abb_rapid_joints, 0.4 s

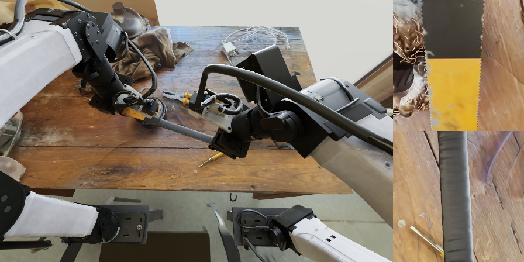R joints 28 69 58 -56 -18 -35, 211 -57 155, 18 46 -87, 93 -38 -1, 56. L joints -8 97 79 -73 0 102, 301 192 115, 0 1 -100, -94 34 1, 21. Camera 54 -14 559, 38 1 -92, 2 -100 -1
T_ROB_R: MoveAbsJ [27.7,69.2,57.9,-56.0,-18.4,-35.5], vmax, fine, tool0;
T_ROB_R: g_MoveTo 56.5;
T_ROB_L: MoveAbsJ [-7.8,96.9,79.2,-72.9,-0.2,102.3], vmax, fine, tool0;
T_ROB_L: g_MoveTo 21.5;

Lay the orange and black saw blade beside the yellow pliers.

T_ROB_R: g_MoveTo 55.8;
T_ROB_L: MoveAbsJ [-8.3,98.4,82.5,-73.9,0.4,104.0], vmax, fine, tool0;
T_ROB_L: g_MoveTo 0.0;
